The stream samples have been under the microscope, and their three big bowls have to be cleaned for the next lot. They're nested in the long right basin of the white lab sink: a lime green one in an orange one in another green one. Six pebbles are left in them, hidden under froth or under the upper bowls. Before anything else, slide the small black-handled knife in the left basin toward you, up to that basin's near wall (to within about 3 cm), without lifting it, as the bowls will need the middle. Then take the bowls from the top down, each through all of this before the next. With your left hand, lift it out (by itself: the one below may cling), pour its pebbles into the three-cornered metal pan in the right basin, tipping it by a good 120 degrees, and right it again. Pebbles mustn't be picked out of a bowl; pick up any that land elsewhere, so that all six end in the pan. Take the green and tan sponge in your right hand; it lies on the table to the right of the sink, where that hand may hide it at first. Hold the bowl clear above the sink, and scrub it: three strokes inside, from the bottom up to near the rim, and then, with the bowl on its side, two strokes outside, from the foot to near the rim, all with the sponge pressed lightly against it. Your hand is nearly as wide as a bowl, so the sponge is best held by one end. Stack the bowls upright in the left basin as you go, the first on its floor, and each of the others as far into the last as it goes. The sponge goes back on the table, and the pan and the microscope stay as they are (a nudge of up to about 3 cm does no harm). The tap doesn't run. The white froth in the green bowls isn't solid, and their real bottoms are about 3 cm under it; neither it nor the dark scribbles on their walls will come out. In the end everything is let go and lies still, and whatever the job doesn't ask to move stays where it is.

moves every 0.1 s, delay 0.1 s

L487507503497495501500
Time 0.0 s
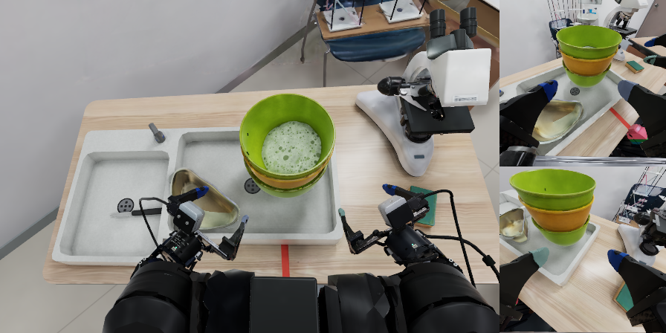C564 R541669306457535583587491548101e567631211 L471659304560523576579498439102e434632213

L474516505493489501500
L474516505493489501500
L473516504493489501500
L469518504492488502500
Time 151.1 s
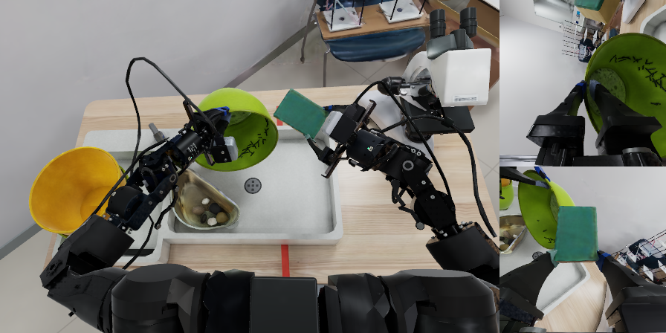C564 R518647340434530569556458572054e576639257 L475640347561522576504595469005e417627262

R502506506504499504490e502498500 L501499495505512513496
R500506506505499504490e501499502 L502499494505512513496
R500507506505499503490 L503498493504513513496
R500506508506499503490 L503497492504513512496
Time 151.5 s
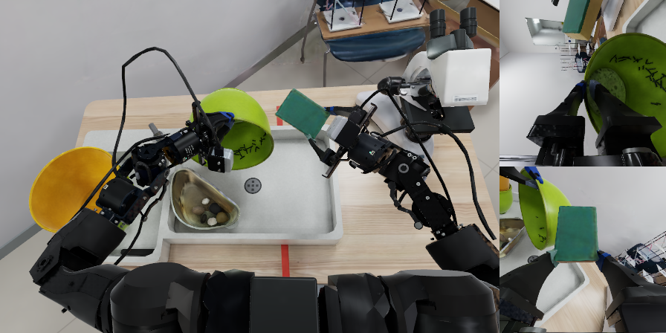C564 R519649343432521570557456569054e576639256 L478641342571530563480595477005e416623263

R498505508506499504490 L503497493505512512496
R497506508505499504490 L504498492505512513496
R497507508505499504490 L505497490505512512496
R498507509505499504490 L505495490505512512496
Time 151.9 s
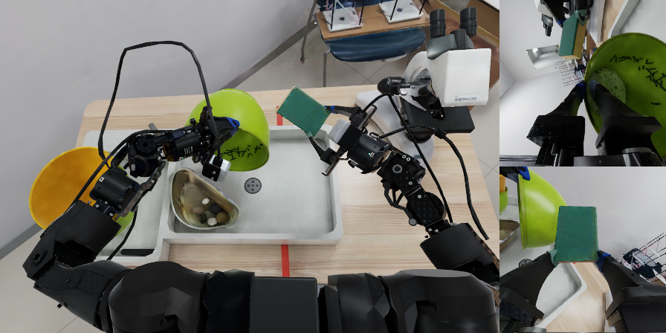C564 R519652346430512571559454566054e574640258 L480641337576540551459591489005e415620265

R498508509505499503490 L507495488505513512496
R498507509505500503490 L507494489506512511496
R497507508504500503490 L505495491505510509496
R497506507503499502490 L504495493504508507496
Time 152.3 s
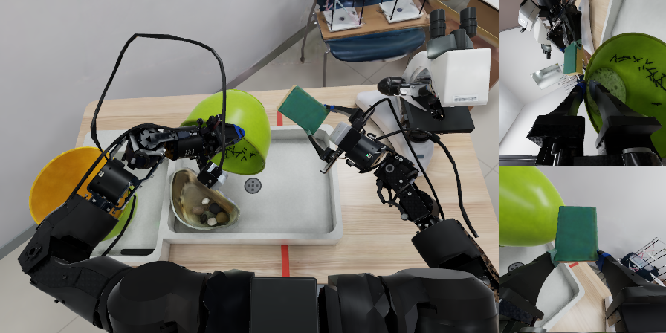C564 R519655349430504571561452563054e571642260 L483641331577550538444583504005e415618267

R498505506502499501490 L503496496503505506496
R498503505502500501490 L503496497503504505496
R498503504502500501490 L503495497503504504496
R498503504502499501490 L503495497503505504496
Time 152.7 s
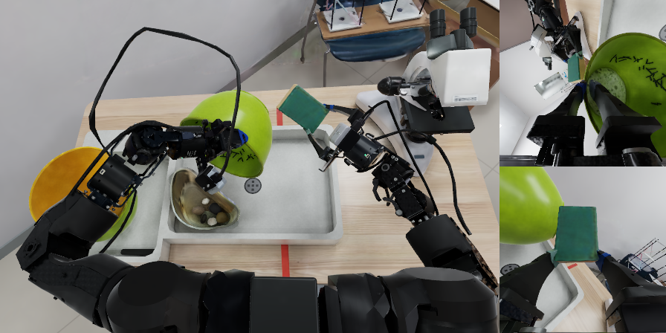C564 R519657351430501571562451562054e569642262 L485641328576556533438578511005e415617268

R498503505502499501490 L503496497503505504496
R498502504 L502496499502502502496
R497501502 L502496501
R497499501 L501496503
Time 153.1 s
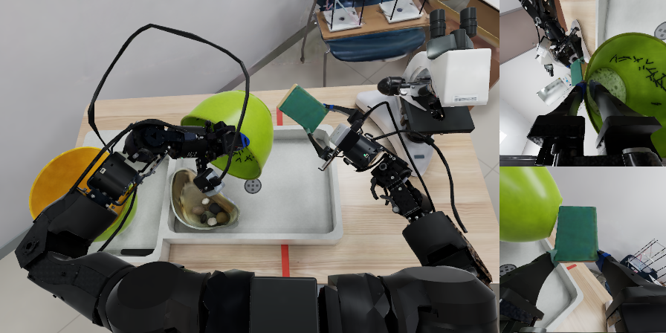C564 R519658352430500571562451561054e568643263 L485641326575559530435575515005e415616269

R497499500 L500497504
R497499500 L500497503
R498499500 L500497503
R498499500 L500498503
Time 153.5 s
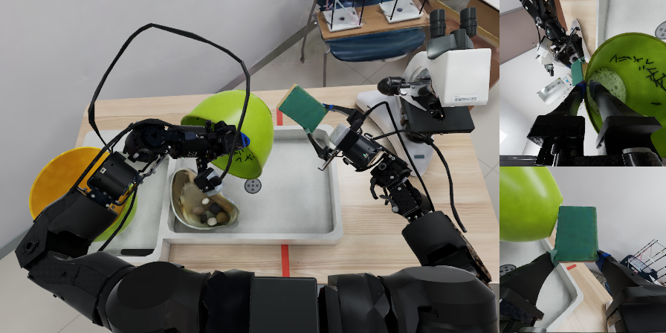C564 R518658352429499571562451561054e568643264 L485640327575558531435575516005e415616269

L500499502
hold
hold
hold
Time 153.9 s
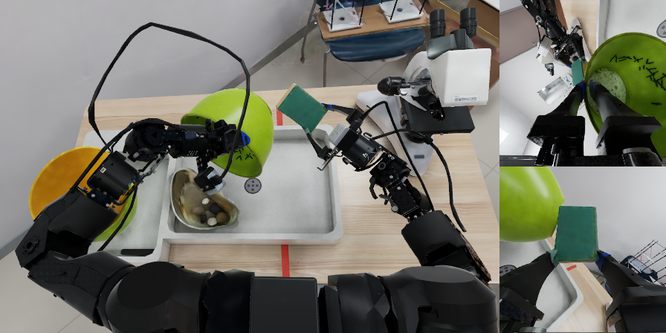C564 R518657352429499571562451561054e567643263 L485640327575558532435575516005e415616269

R492502496500500501490
R484504493500501502490
R479505490
R478508488498500502490
R487500480499501500490
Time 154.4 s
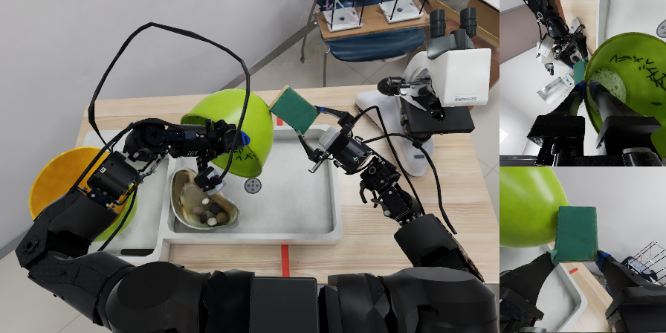C564 R513658351431497572564451559054e566644261 L485640327575558532435575515005e415616269

R494494471500502498490
R497491465502503498490
R497492464502504497490
R494495463501503496490
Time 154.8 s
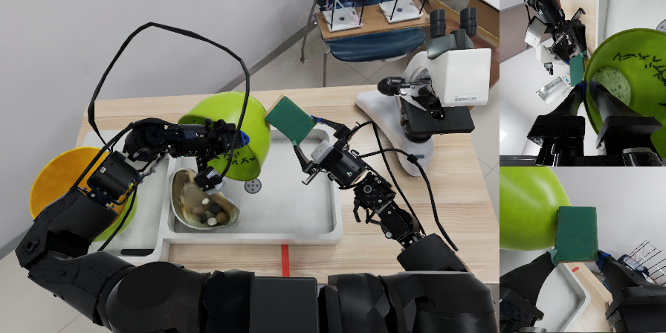C564 R511654340436497577567448553054e568645252 L485640327575558532435575515005e415616269

R492496463501502496490
R489497464501503496490
R487498464500503497490
R484499464500502498490
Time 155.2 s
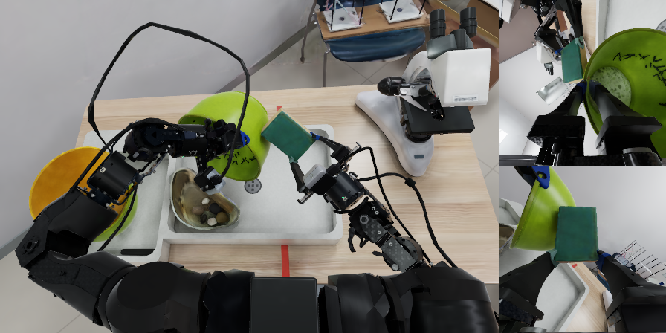C564 R509651329443497582568442545054e571644242 L485640327575558532435575515005e415616269

R482500463500501497490
R501497474497498499490
R518492484496495501490
R527496508498496500490e516487500
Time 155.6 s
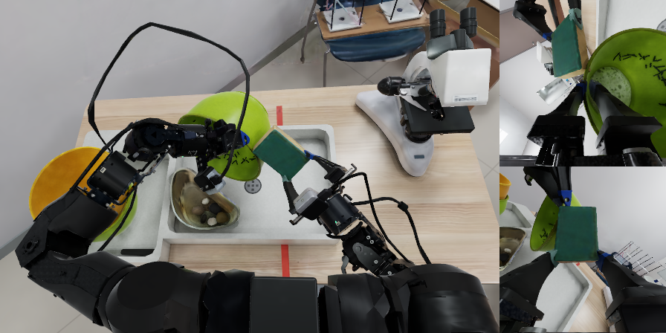C564 R509649319441498581567442547054e572642237 L485640327575558532436575516005e415616269

R523502525498497501490e506498512
R521506532497497502490
R517503536499497503490
R515504538499497502490
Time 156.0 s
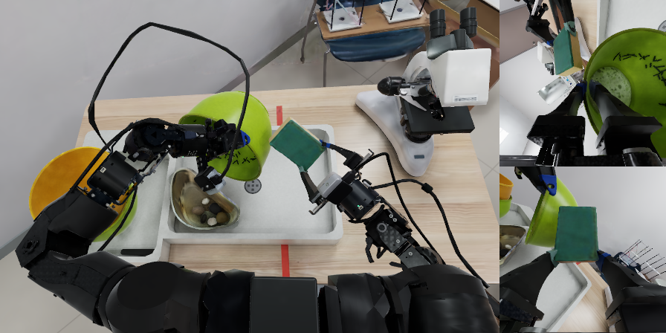C564 R516651329436500577565447554054e575640241 L485640327575558532436575516005e415616269

R512504534499498502490
R504505533500497503490
R497510534499496503490
R496509529499498503490
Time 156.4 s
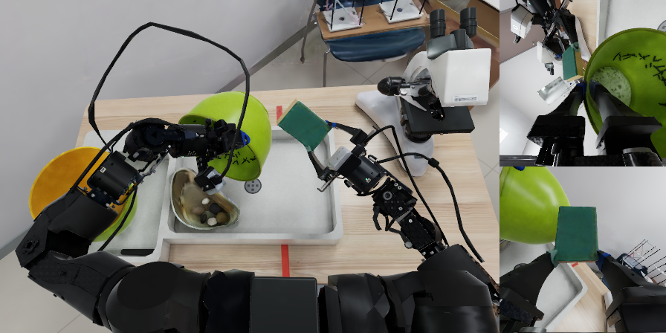C564 R518655342432499574564450558054e572643252 L485640327575558532436575515005e415616269

R492508526499498503490
R486512525499497502490
R482510513
R478505498
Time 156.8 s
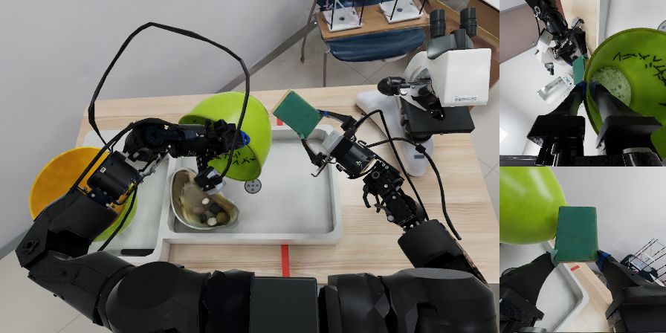C564 R514659350431498572564452560054e567645260 L485640327575558532436575515005e415616269

R486498482501501500490
R495492472501502498490
R498491465501503497490
R497492464501503497490
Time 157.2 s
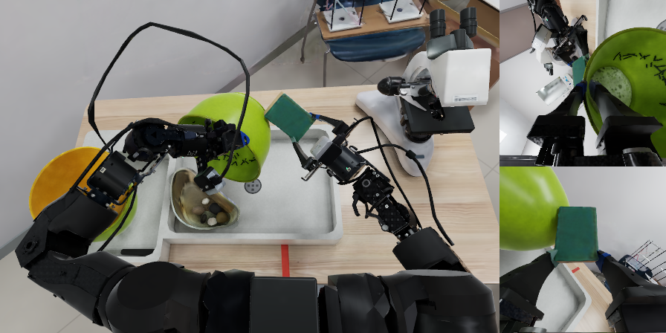C564 R511655343435497576566449555054e567645255 L485640327575559532435575515005e415616269

R494495464501503497490
R492496464501503496490
R489497463501502496490
R487498463501502496490
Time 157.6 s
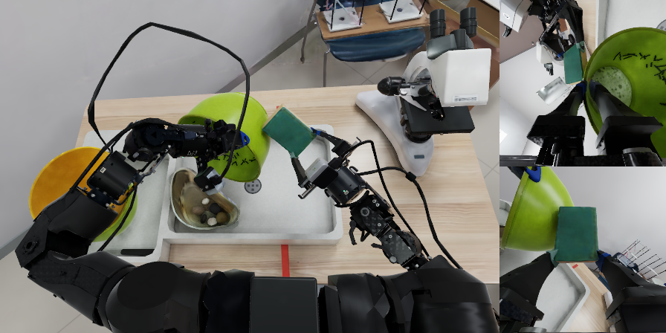C564 R509652332441497580567443547054e570645244 L485640327575558532435575515005e415616269

R486500466499502497490e497499473
R485501469499500498490e496499477
R487502475
R495501481
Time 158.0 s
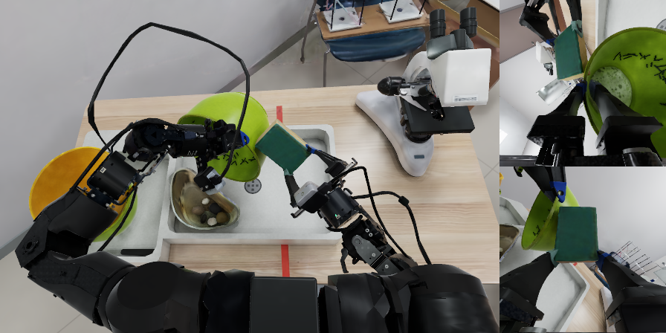C564 R506650322444497583567440543054e570644236 L485640327574559532435574515005e415616269

R501500486497498500490
R505500490
R506499493
R507498495
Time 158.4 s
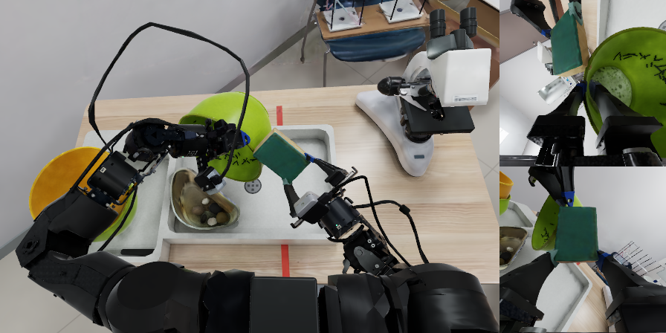C564 R507649318443498582566441545054e571642233 L486640327575558532436575516005e415616269

R507497496
R507497496
R506498496
R504499497
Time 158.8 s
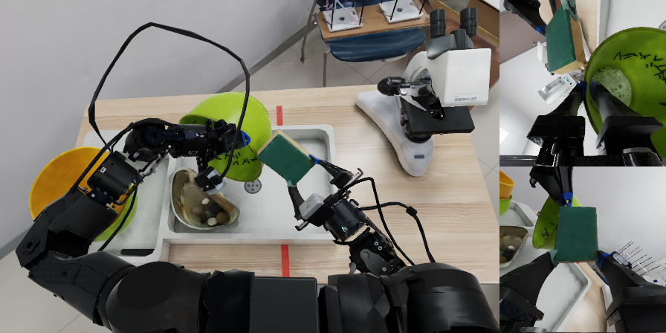C564 R508648316442499582566441546054e573640232 L486640327575558532436575516005e415616269

R503500499
R502500500
hold
hold
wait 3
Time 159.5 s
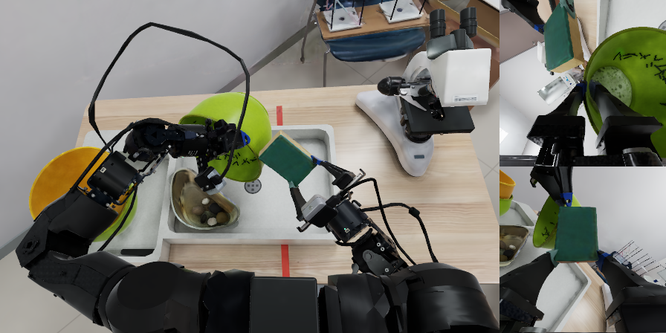C564 R509648316442499582566441546054e574639231 L485640327575558532436575515005e415616269

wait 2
R512508502496505502490 L501491510500495497496
R525517505493509504490 L502482519500489493496
R524518504493509503490 L503481519501489493496
R525521503492509502490 L501483518500489493496
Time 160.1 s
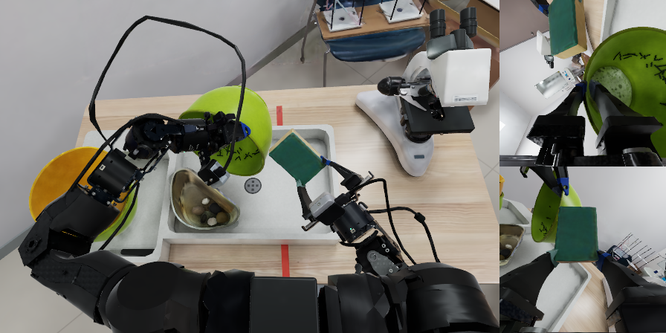C564 R517653318451503587574448543054e574638229 L486634333575553541440580507005e416617270

R528523502490510504490 L502482519499488491496
R525521502492509503490 L501484516499491492496
R524521500493509504490 L500487513499491491496
R527523500492511505490 L499485514499489489496
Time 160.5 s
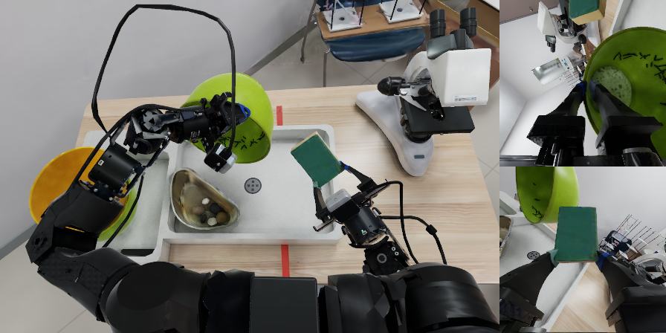C564 R527660318462510592582457538054e574637226 L486627340574544552450587498005e417618271

R523521500492510504490 L499488511499492491496
R523520500492509504490 L498491507499493491496
R528522500492511505490 L495490508499491489496
R524519500493510504490 L495492507499492491496
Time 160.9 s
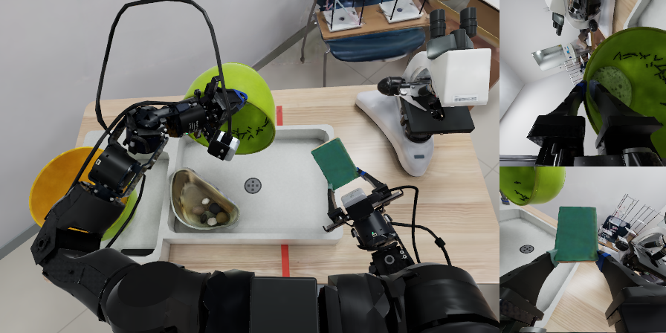C564 R536667319473517595589466531054e573636224 L485623343572535559462592492005e417620271

R524519499492510503490 L495492505499493490496
R528520499491511504490 L493491506500491488496
R526518499493509503490 L493493505500493490496
R526518498493509503490 L491493503500493490496e496499492
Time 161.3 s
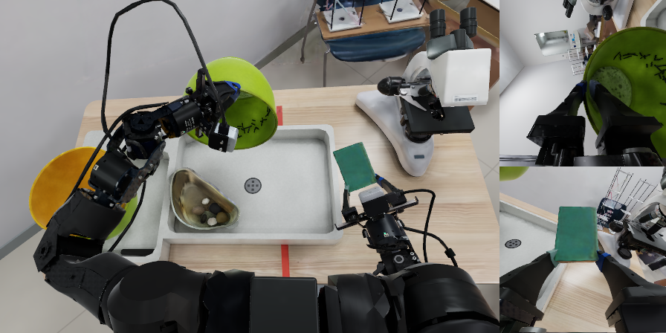C564 R547674318486525596594474521054e572636223 L482619346570524567479597488005e417622268

R530520497491511504490 L488491504500491488496e496499490
R526517497492510503490 L489494503500492491496
R526516496492510503490 L489493502499493490496
R530518495491511505490 L485490502500491488496
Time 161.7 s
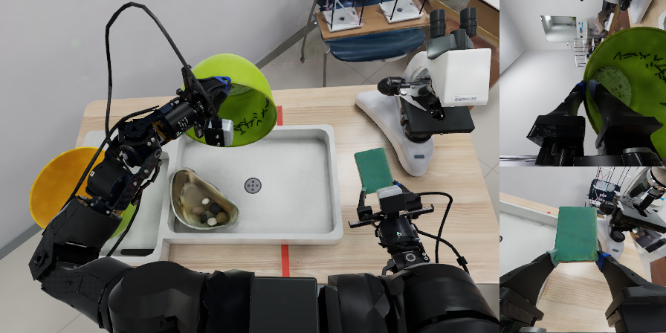C564 R556679318497534594597479511054e572636222 L478616347565515574493599485005e416622265

R526516495493510504490 L486492502500492491496
R526515494493510503490e495502496 L486493501499492491496
R529517492491511505490 L482490501500491489496
R526515493493510504490 L484491501500492491496
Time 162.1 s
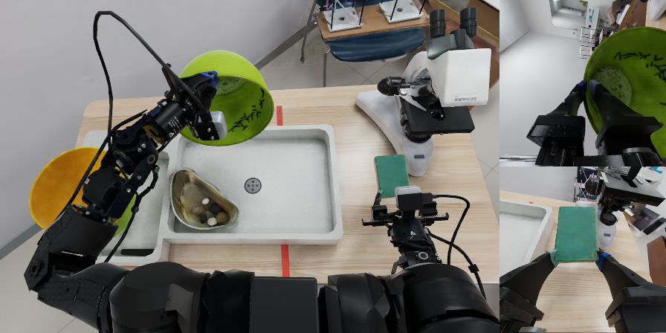C564 R568685316508544589599486498054e572636221 L471612348557506582510598485005e415622262

R525515492493509504490 L484492500499492491496
R528518490492511506490 L481489499499491488496
R525515492494510504490 L483490500500492491496
R523517492495509505490 L483489499499492491496
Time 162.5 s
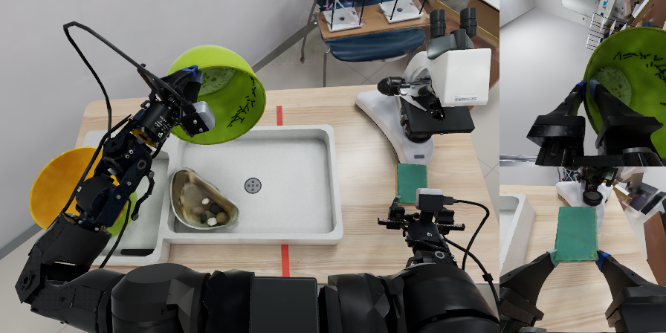C564 R578691312517553583599491486054e571636221 L463608349547501589525596486005e413621258

R525522491494511507490 L481487497498491489496
R522519492494509505490 L483488497500492491496
R514522496497506504490 L482484496499492490496
R509529496498505504490 L477480494497491486496
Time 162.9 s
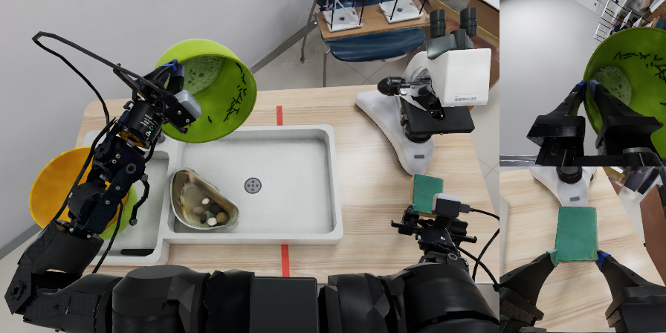C564 R586699309522560577597497475054e570638223 L456604348535498593541590487005e412618255

R504530497498504503490 L474473491498490486496
R498525500 L476473489498491486496e496490488
R496515502 L484482492498494491496e499497492
R497513501 L483483491498495492496
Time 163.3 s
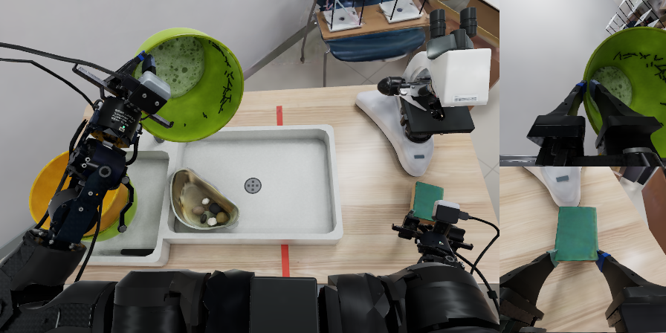C564 R588709307524561575596499471054e568641226 L445593344521496598560579490005e410615250

R496512502 L479482489497494490496
R496512501 L479479490498493491496
R496511501 L476483491498493490496
R496512502 L471487490498492490496
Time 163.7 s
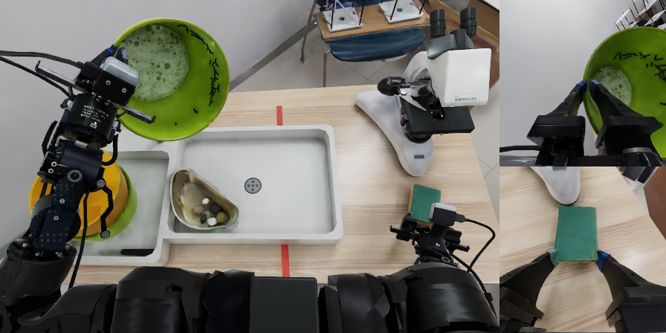C564 R588712307524561575596499471054e567643228 L437586341512498599570571493005e411616249

R496511501 L470488491498492490496
R496507502 L468493493498491491496
R496503502 L464498494497490490496
R496503501 L467500495497491491496
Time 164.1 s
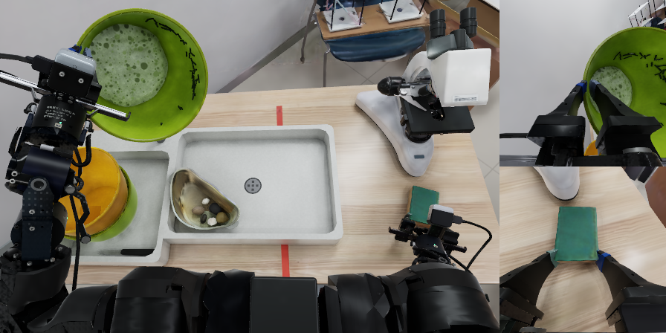C564 R589714308524561575596499471054e566644230 L424583337499501600579561500005e412620248

R495503500 L468503494497491491496
R495502500 L466507494497490490496
R496502500 L468508495497491491496
R497502500 L469510494496491491496
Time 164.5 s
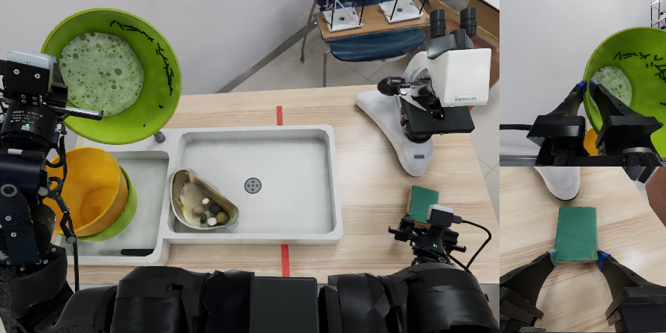C564 R588714308524561576596499471054e566644230 L411585335486506599585552509005e413622248

R497502500 L467512493496491490496
R498501500 L470513493497491491496
L471515492497491491496
L470518491496491490496
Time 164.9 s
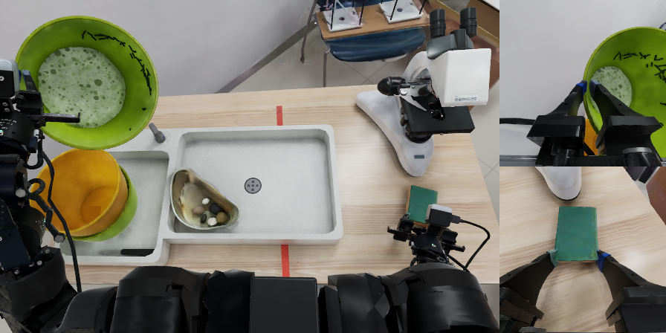C564 R588714308523561576596499471054e566644230 L399589332475514596589541517005e414624248

L471516492496491491496
L472518491496491491496
L472521490496491490496
L474521490496492490496
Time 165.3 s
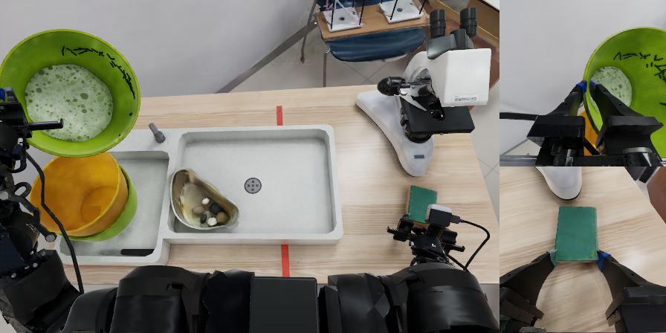C564 R588714308523561576596499471054e566644230 L388597328466523591592530526005e415626247

L476522489496492490496
L476524487495491490496
L478525488495492491496
L479525487496492491496
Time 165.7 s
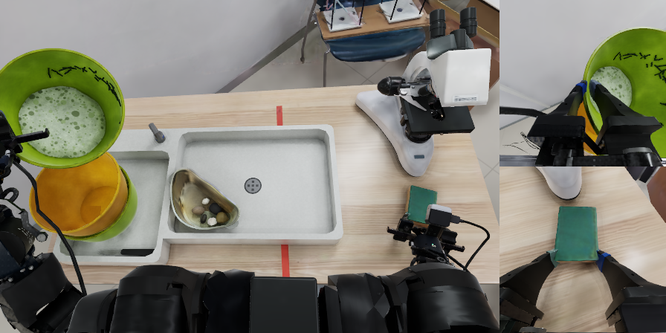C564 R588715308523561576596499471054e566644230 L378606323459535584591519536005e416628246

L479527486496491490496
L480527486495491490496
L482528485495492491496
L483530484495492490496
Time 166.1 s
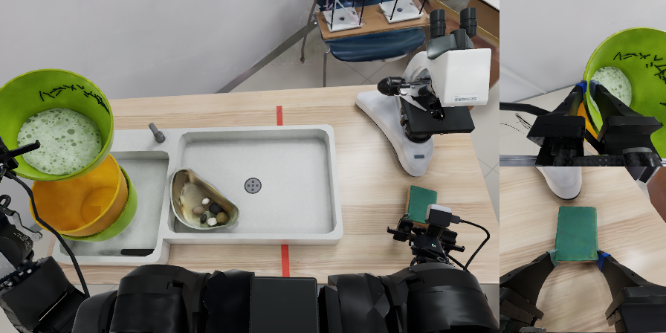C564 R588715308523561576596499471054e566644230 L370617317455546577588510546005e417630245

L484531484495492490496
L486531484495492491496
L488532483495493491496
L489534482495493490496
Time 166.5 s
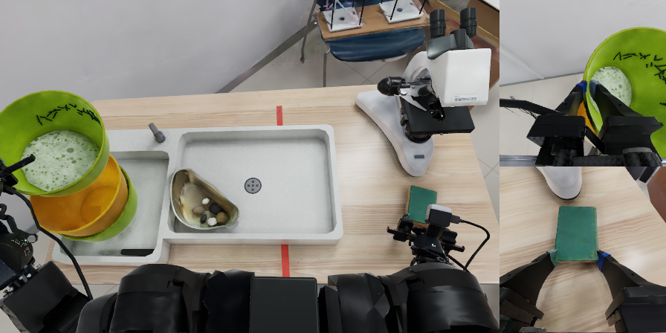C564 R588715308523561576596499471054e566644230 L365628312455556569585502553005e418631244

L492521488497495494496e500499492
L494522489497495495496e501499492
L494527487496495494496
L493532484495494492496
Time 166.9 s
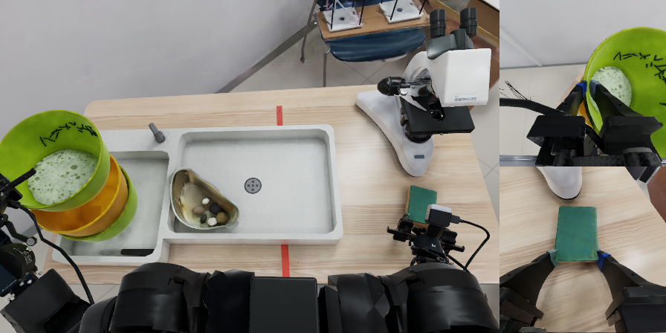C564 R587715308523561576596499471054e566644230 L362637307455563563580498560005e419633242

L496523488497496494496
L498522491497497496496
L498525491498497497496
L498527491498497497496
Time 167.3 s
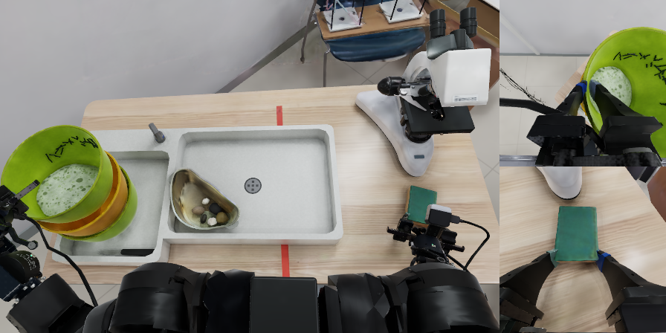C564 R587715308523561576596499472054e566644230 L360648302456569557576494565005e421635240

L500525494498498497496
L500519499
L500514501
L501512500
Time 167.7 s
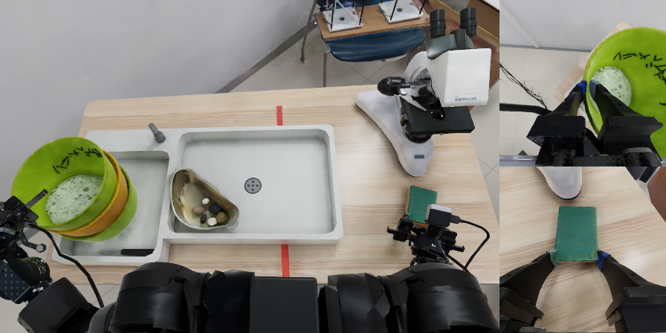C564 R587715308523561576596499472054e566644230 L360655300457571555574493567005e423636240

L501508500
L501508500
L500508500
L501510500
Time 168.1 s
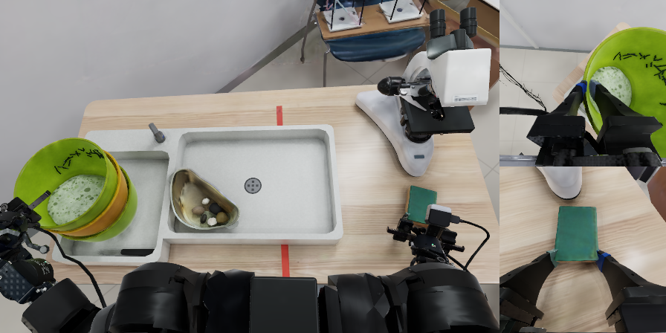C564 R587715308523561576596499472054e566644230 L360657301457570556574493566005e423637239

L501511500
L501510500
L501506500
L500503500
